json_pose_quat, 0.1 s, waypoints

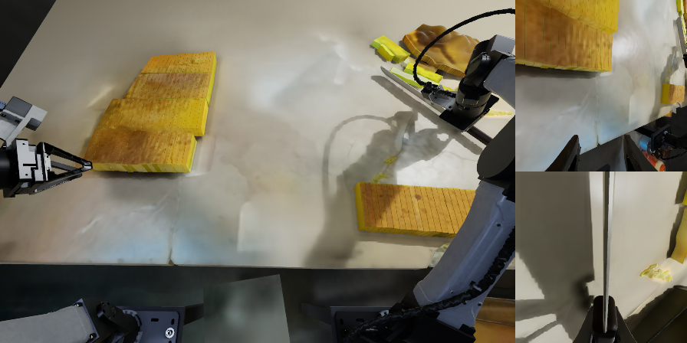R 472 -546 23, 13 -51 -85, 54 -68 49, 16. L 260 311 177, 38 -56 -74, 1 -79 61, 42. Camera 64 -7 557, 45 1 -89, 0 -100 -1
{"right": {"position": [0.472, -0.546, 0.023], "rotation": [0.272, 0.917, 0.292, -0.014], "gripper": 0.016}, "left": {"position": [0.260, 0.311, 0.177], "rotation": [0.316, 0.929, 0.065, 0.181], "gripper": 0.042}}

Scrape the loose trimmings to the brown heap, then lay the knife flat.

{"right": {"position": [0.477, -0.552, 0.020], "rotation": [0.283, 0.933, 0.219, -0.047], "gripper": 0.000}, "left": {"position": [0.259, 0.311, 0.176], "rotation": [0.317, 0.928, 0.067, 0.184]}}
